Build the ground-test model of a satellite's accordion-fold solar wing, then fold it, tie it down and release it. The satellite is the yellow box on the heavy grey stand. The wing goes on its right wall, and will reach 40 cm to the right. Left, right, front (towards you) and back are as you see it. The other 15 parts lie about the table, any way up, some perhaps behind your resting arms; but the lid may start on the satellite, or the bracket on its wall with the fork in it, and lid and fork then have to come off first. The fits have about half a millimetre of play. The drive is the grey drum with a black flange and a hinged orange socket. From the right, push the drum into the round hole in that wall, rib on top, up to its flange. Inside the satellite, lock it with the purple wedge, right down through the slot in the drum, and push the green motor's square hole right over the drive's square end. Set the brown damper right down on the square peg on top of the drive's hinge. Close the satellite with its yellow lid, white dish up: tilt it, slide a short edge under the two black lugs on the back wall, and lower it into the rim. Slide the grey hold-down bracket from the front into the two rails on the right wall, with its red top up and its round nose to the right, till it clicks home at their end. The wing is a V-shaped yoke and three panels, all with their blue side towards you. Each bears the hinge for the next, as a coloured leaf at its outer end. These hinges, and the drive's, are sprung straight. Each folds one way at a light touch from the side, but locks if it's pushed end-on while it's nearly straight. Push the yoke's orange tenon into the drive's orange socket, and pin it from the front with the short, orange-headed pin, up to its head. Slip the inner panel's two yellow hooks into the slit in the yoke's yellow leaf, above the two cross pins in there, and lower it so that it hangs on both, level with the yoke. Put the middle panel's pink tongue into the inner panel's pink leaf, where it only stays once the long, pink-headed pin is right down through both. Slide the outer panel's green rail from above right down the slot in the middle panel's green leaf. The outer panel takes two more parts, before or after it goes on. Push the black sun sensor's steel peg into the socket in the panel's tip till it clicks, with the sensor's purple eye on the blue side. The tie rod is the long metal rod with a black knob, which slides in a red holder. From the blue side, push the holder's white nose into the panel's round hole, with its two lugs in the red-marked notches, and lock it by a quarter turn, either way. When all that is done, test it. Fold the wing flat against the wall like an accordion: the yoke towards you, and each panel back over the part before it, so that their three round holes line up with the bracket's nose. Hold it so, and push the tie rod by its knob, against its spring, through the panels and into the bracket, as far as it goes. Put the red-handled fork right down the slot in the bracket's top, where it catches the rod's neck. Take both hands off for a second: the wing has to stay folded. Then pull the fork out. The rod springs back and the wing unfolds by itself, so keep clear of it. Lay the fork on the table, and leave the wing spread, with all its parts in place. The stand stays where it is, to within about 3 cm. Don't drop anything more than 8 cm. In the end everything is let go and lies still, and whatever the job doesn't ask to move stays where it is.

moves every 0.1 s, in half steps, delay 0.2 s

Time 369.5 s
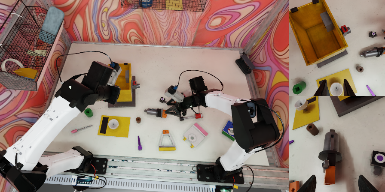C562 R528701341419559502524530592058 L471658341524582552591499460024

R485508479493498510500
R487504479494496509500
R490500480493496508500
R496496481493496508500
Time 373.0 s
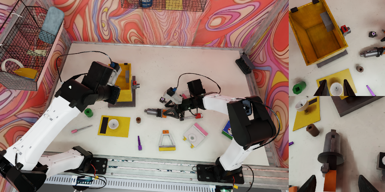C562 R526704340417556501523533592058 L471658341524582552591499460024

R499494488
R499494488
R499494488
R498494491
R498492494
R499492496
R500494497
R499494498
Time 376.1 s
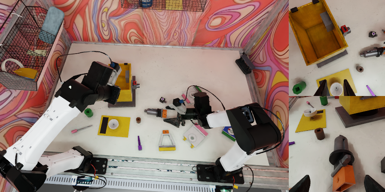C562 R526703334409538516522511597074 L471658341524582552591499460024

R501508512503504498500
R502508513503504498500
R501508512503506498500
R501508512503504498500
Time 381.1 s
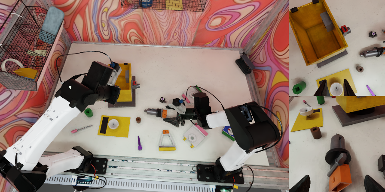C562 R526704335410539518524510597074 L471658341524582552591499460025

R468508514
R476502515
R481498514
R482498513
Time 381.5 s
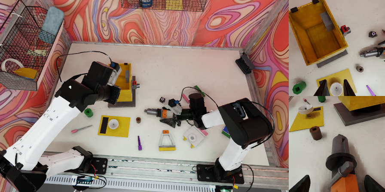C562 R522707335410540517523511597074 L471658341524582552591499460025

R486500511
R486500511
R486500511
R486502508
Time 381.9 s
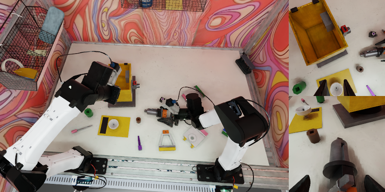C562 R519708336410539518523511597074 L471658341524582552591499460025

R486500508
R490498507
R495496506
R496496505
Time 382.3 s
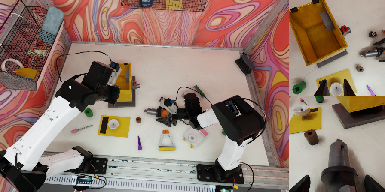C562 R517708337410539518524510597074 L471658341524582552591499460025

R498498504
R498498504
hold
hold
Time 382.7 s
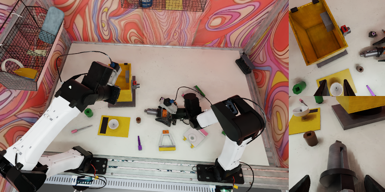C562 R517708337410539518524510597074 L471658341524582552591499460025

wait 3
R498498501500500500460
R500500500500500500460
R500500500500500500460
R500500500500500500460
R500500500500500500460
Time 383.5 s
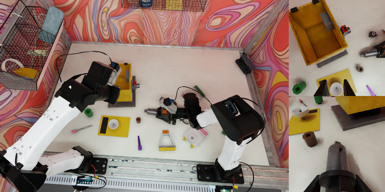C562 R517708338410539519524510597045 L471658341524582552591499460025

R500500500500500500460
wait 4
R501486502
R504472502
R501452512503500500490
R499432518506498501490
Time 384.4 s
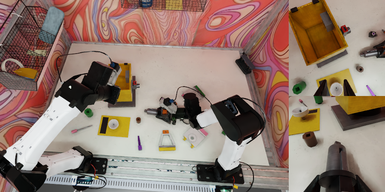C562 R517708338410539518524510597045 L471658341524582552591499460025

R489406543515494504490
R484392559521490505490
R481384569524484505490
R484382569525482504490
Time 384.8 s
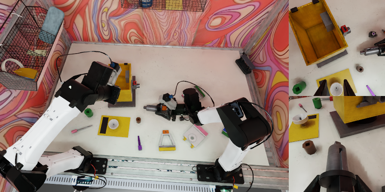C562 R515700342410540519524509597045 L471658341524582552591499460025

R488378561525480504490
R489376553525478504490
R492406553526476505490
R496436558526474505490
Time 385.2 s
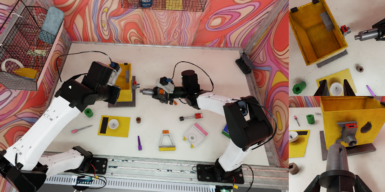C562 R511683356409536519519495598045 L471658341524582552591499460025

R498472548521476505490
R500514544518478504490
R501530542521478505490
R498530541525480507490
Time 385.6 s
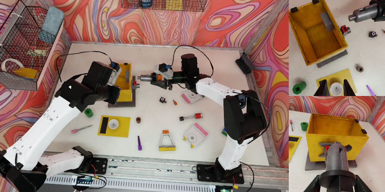C562 R509674368407532516511482598045 L471658341524582552591499460025

R500530544528482507490
R500522540530482510490
R499502533528484511490
R500498527527486513490
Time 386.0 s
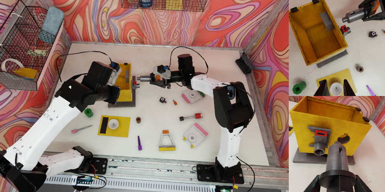C562 R508684375406532512504477597045 L471658341524582552591499460025

R499492523526486511490
R498490521523488511490
R493488515519488509490
R490484507516490508490
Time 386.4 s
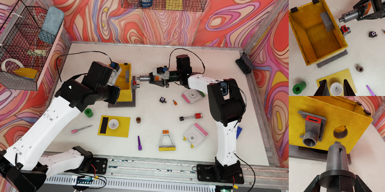C562 R507690380405529510501469595045 L471658341524582552591499460025

R488480504513490508490
R486478501513490508490
R486478501510492507490
R480478497510492507490
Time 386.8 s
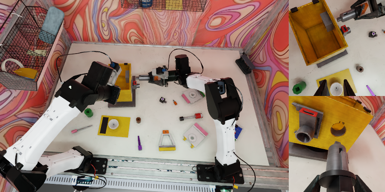C562 R506691382405528510500466594045 L471658341524582552591499460025

R478478494508492507490
R482478496508492507490
R490478500505494506490
R497480502505496506490
